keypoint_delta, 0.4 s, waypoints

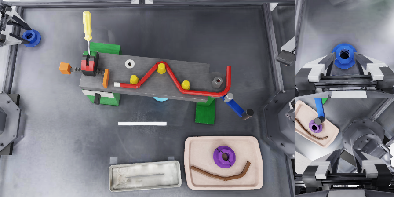R 329 554 147, 0 100 1, 76 -1 65, 28. L -400 760 444, 72 69 -3, -3 -2 -100, 40. Camera 794, -1 96 29, 100 1 0

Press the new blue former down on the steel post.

R500500499496500498503499504 L500454490501501540499500460
